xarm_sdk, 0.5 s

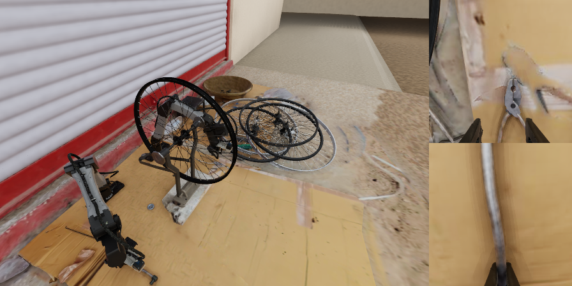R 381 -391 15, 20 -1 -98, -6 -100 0, 9. L 428 309 72, 28 5 -96, 2 -100 -5, 43. Camera 837 -520 887, -37 70 -61, 88 47 0
right.set_servo_cartesian([380.8, -391.3, 14.9, -180.0, -11.8, -3.2])
right.set_gripper_position(82)
left.set_servo_cartesian([427.7, 308.7, 71.9, -177.1, -16.5, 0.5])
left.set_gripper_position(394)

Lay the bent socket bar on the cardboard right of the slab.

right.set_servo_cartesian([375.6, -389.0, 9.1, -180.0, -11.0, -3.0])
right.set_gripper_position(0)
left.set_servo_cartesian([422.6, 294.4, 41.2, -180.4, -14.8, 1.4])
left.set_gripper_position(472)
